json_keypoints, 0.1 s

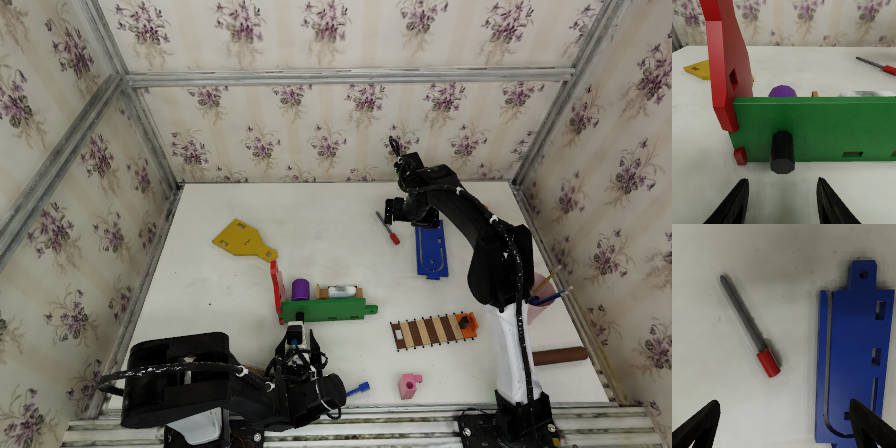R 500 -154 98, 31 -1 -95, -12 -99 -3, 94. L 199 136 55, 97 3 -25, 4 -100 1, 49. Camera -149 59 875, 64 -2 -77, -2 -100 0
{"right": {"points": [462.1, -153.6, 211.9, 506.4, -97.8, 99.9, 492.7, -210.7, 96.0]}, "left": {"points": [83.0, 132.0, 85.1, 200.3, 101.2, 55.2, 197.9, 170.5, 54.5]}}

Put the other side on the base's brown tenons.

{"right": {"points": [474.0, -184.9, 199.1, 513.4, -130.1, 84.6, 501.1, -243.7, 83.1]}, "left": {"points": [83.1, 132.2, 85.3, 200.3, 100.9, 55.2, 197.9, 170.9, 54.5]}}
